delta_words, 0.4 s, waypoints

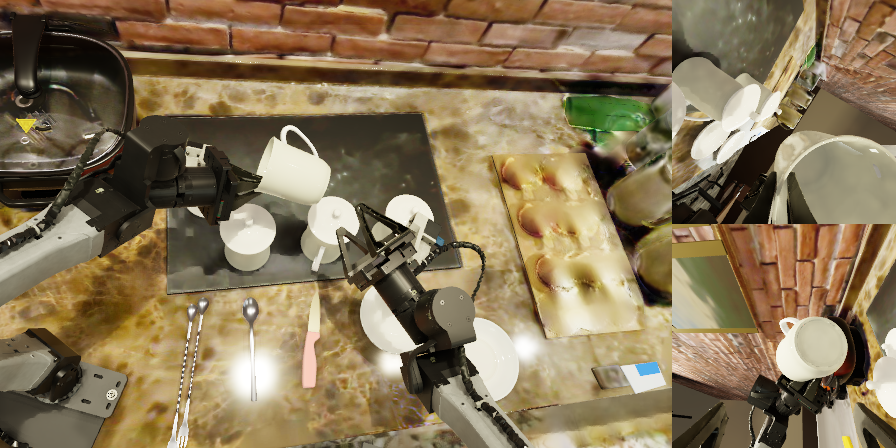R 144 590 276, -61 -9 79, -8 100 5, 93. L 9 635 352, 87 37 34, 15 -83 53, 9. Camera 862, 18 89 41, 98 -20 0

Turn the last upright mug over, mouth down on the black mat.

R left 4 up 15 away 10 tipaway 2 cw 2 tipleft 3 open 1 L right 7 up 38 near 11 tipaway 4 ccw 1 tipright 6 close 9
